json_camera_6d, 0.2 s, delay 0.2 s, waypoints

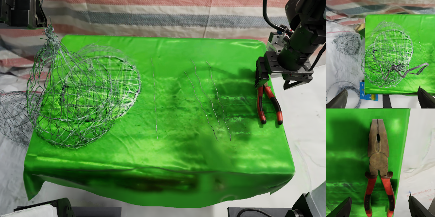R 291 -63 614, -4 52 85, 100 3 3, 74. L -230 -131 341, -1 0 100, 100 1 1, 92. Camera 545, 3 -48 -87
{"right": {"position": [0.291, -0.063, 0.614], "rotation": [0.012, -0.854, 0.521, 0.999, 0.033, 0.031], "gripper": 0.074}, "left": {"position": [-0.230, -0.131, 0.341], "rotation": [0.014, -1.000, 0.003, 1.000, 0.014, 0.013], "gripper": 0.092}}

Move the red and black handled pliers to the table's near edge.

{"right": {"position": [0.291, -0.073, 0.615], "rotation": [0.011, -0.869, 0.494, 0.999, 0.025, 0.021], "gripper": 0.074}, "left": {"position": [-0.230, -0.131, 0.341], "rotation": [0.014, -1.000, 0.003, 1.000, 0.014, 0.013], "gripper": 0.092}}
